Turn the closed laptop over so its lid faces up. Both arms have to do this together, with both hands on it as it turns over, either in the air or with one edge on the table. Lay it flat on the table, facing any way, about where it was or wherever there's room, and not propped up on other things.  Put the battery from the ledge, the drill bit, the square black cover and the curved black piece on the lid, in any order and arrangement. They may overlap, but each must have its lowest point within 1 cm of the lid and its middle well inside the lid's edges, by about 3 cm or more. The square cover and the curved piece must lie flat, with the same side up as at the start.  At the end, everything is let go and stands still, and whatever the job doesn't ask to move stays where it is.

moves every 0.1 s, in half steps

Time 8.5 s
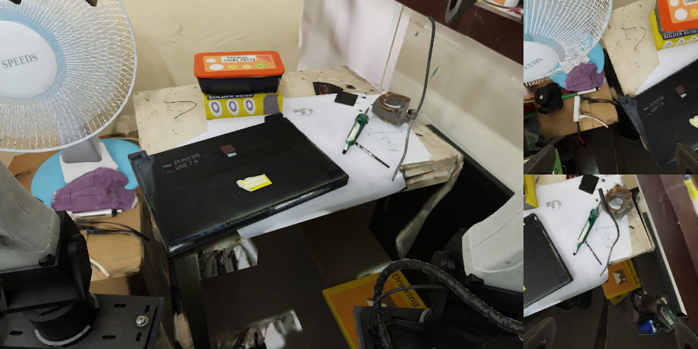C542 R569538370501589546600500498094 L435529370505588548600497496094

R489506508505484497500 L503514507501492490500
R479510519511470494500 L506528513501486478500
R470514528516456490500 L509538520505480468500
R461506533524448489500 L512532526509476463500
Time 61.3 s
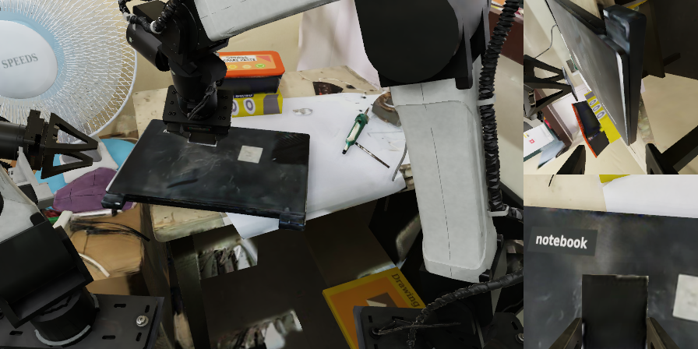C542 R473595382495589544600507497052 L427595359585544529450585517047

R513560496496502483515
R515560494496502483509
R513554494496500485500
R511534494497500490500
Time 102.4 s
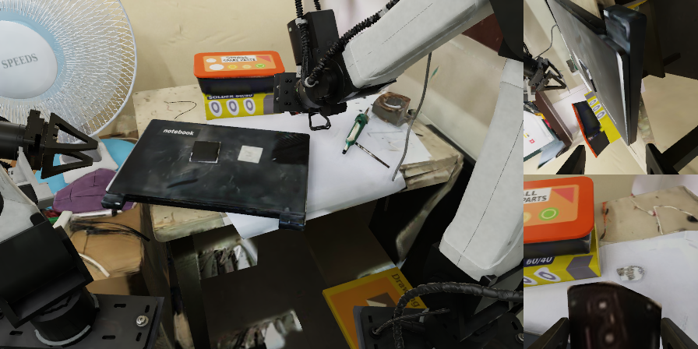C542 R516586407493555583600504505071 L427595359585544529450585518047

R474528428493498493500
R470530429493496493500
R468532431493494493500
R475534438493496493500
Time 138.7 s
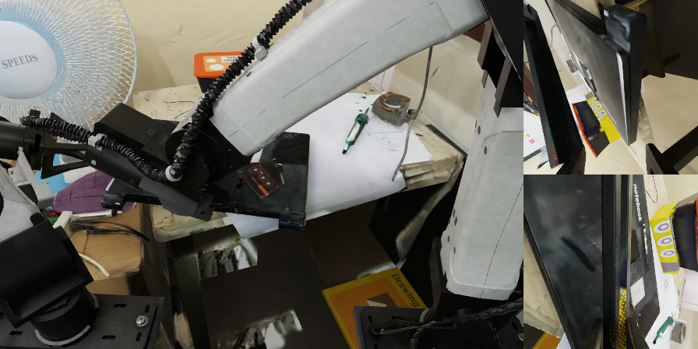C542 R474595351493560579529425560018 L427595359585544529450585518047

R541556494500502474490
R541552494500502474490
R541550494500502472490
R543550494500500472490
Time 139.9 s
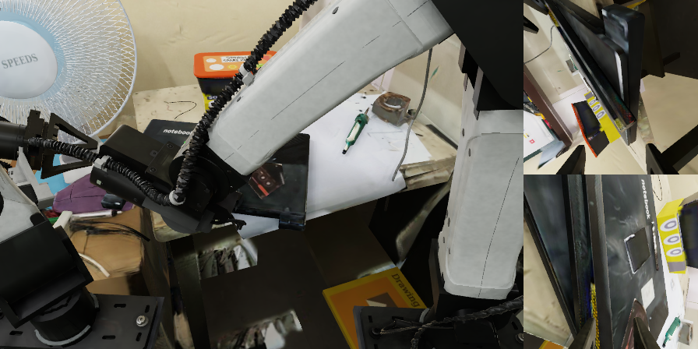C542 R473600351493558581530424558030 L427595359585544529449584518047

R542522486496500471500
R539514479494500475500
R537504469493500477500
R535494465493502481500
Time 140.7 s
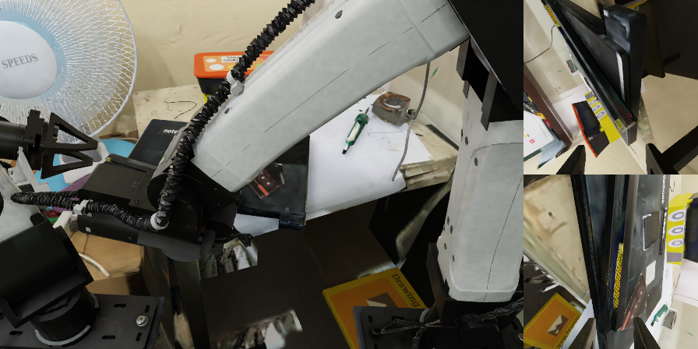C542 R478599340499561579516422560030 L427595359585544529450585518047

R508408475501508508500
R512432488501508508500
R517456496501508504500
R512464500501506504500
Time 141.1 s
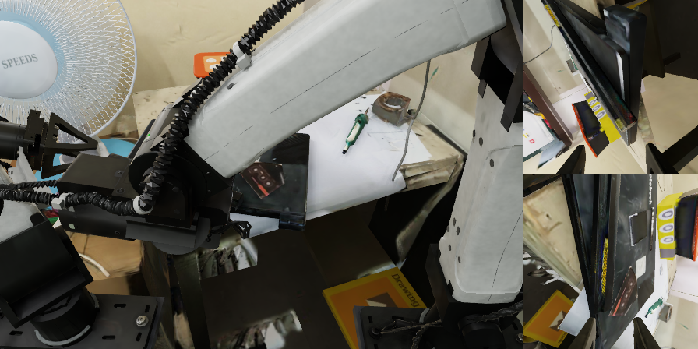C542 R478593338500561579517422560030 L427595359585544529450585518047

R508464499501504506500
R504464501501504508500
R500466500501504508500
R498472500501502506500
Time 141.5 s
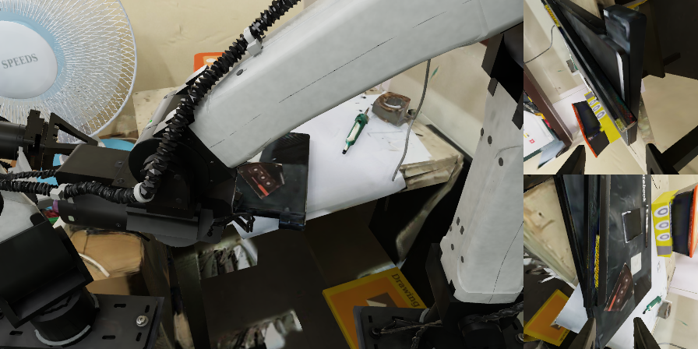C542 R479590338500561579520422559030 L427595359585544529450585518047

R500486500
hold
hold
hold
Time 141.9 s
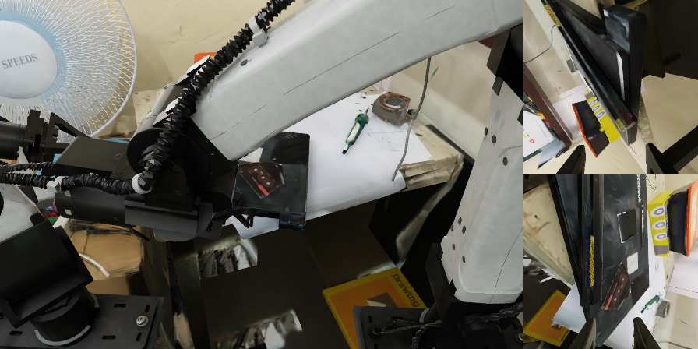C542 R479588338500560580521422559030 L427595359585544529450585518047

hold
R469510506500486502500
R440518512501472504500
R439520514501472504500
R427528514499464504500
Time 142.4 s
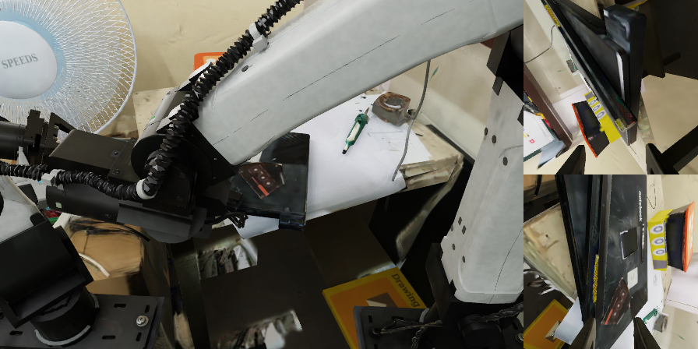C542 R473589338492559580516421560030 L427595359585544529450585518047

R415530516499458506500
R429530514497464506500
R427540516497460504500
R419552517496454501500
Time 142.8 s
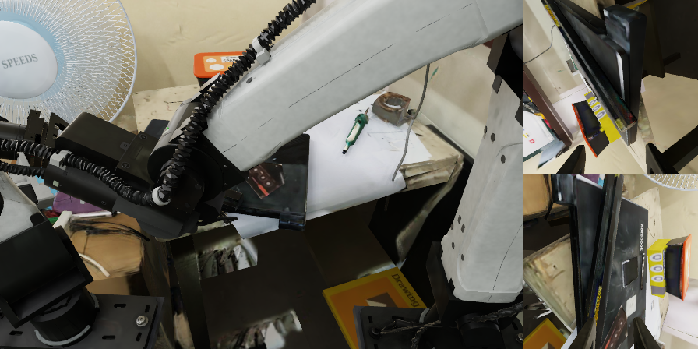C542 R464590340478558579508421560030 L427595359585544529450585518047

R432566523494458497500
R444576522495466493500
R460564514495474495495
R465548505494478499495
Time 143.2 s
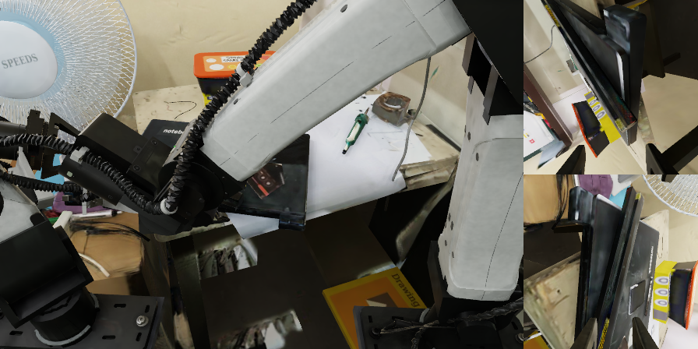C542 R459597343471559575498421561027 L427595359585544529450585518047

R474544510494484501495
R481552520494488501495
R490564527494492497495
R494568527494492497495
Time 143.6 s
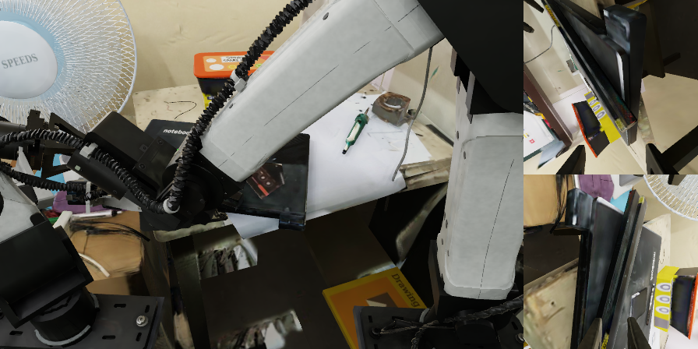C542 R458600346470559575497421561020 L427595359585544529450585518047

R490558527494492499495
R484546526494490501495
R484536524493490503495
R487530520493490503495
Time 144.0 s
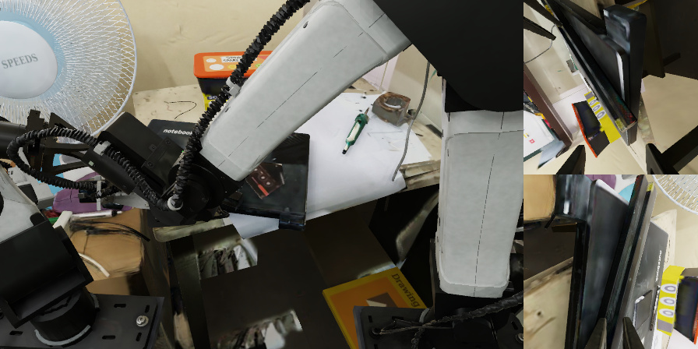C542 R459603351471560575496421562012 L427595359585544529450585518047

R490528517495490503495
R492530517495490503495
R492530513496490501495
R493532509494490501495
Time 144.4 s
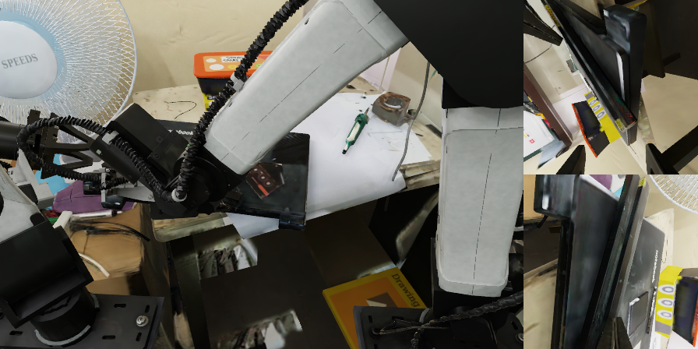C542 R459602353471559575497421561001 L427595359585544529450585518047

R491532505494490501500
R492532503494490501500
R492532501494490501500
R492532501494490501500
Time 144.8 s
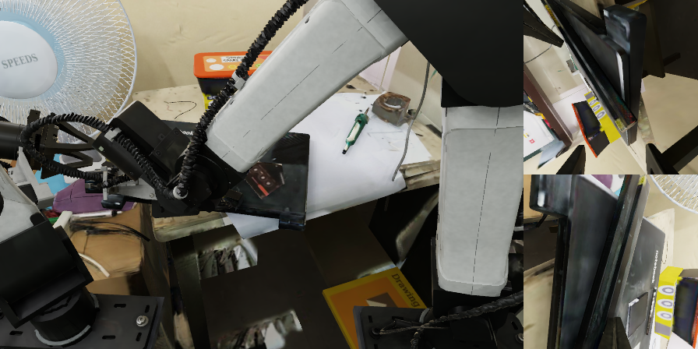C542 R459602354470560574496421562000 L427595359585544529450585518047

R485526490494492501508
R479522481494492501500
R488502460496492501514
R500480445495494503514
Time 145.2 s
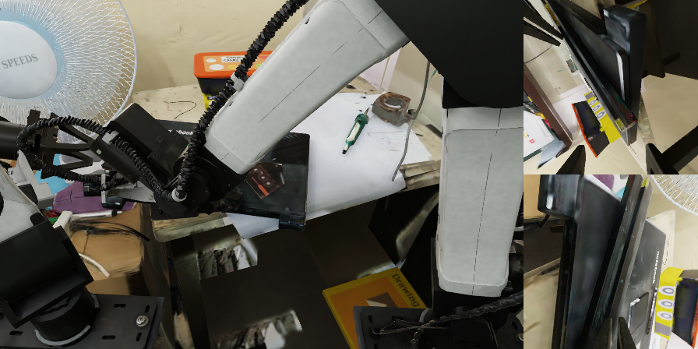C542 R459602351470560574495421562009 L427595359585544529450585518047

R513458435493494503527
R527440435495498503520
R530458460498500502510
R525490481
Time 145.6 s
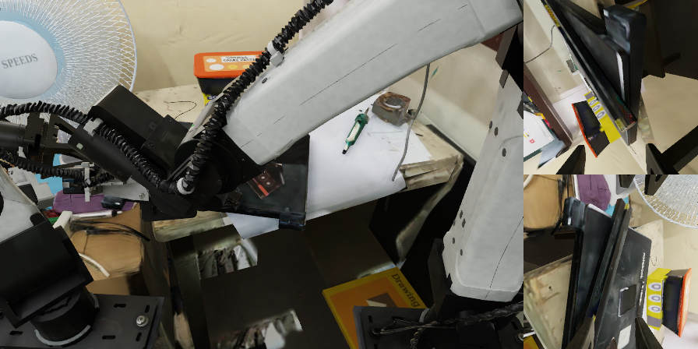C542 R459591342465559573496421562032 L427595359585544529450585518047

R519520497497502495500
R514528498495502495500
R508524499
R506520501
